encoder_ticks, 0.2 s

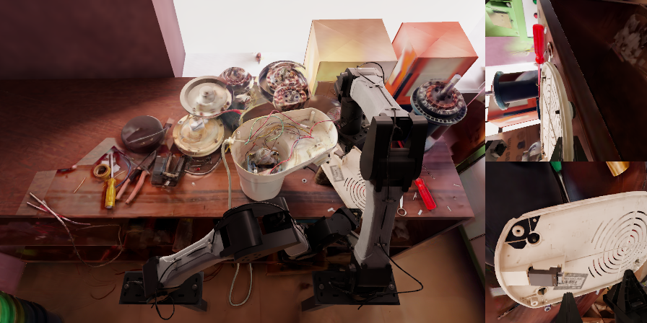R joints 0 129 109 -84 9 59, 377 -277 94, -24 -15 -96, -81 -51 29, 0. L joints -74 142 71 51 -17 84, 206 -300 16, 53 -79 -33, -18 27 -95, 10. Camera -93 20 858, 50 2 -87, 0 -100 -2
2047,3512,3288,1088,2148,2715,0,1207,3667,2856,2632,1854,3002,10

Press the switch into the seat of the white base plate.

2038,3472,3258,1099,2150,2705,0,1207,3667,2856,2633,1854,3002,0
